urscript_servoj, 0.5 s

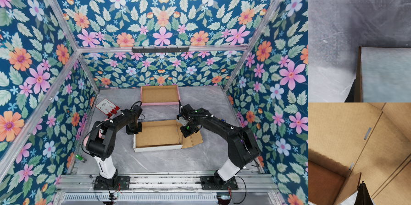R joints 27 96 69 -58 -9 -2, 266 -139 74, -3 16 -99, 50 -85 -15, 0. L joints -20 104 67 -51 0 -26, 301 197 25, 1 0 -100, 9 -100 0, 10. Camera -107 50 910, 61 1 -79, 0 -100 -2
servoj([0.4665, 1.6780, 1.2077, -1.0128, -0.1565, -0.0301]) # right
rq_move(255) # right
servoj([-0.3562, 1.8109, 1.1672, -0.8908, 0.0050, -0.4518]) # left
rq_move(228) # left

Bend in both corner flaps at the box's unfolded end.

servoj([0.3766, 1.8603, 1.5771, -1.2020, -0.1623, 0.0231]) # right
servoj([-0.3608, 1.8275, 1.1358, -0.8389, -0.0041, -0.4592]) # left
rq_move(255) # left
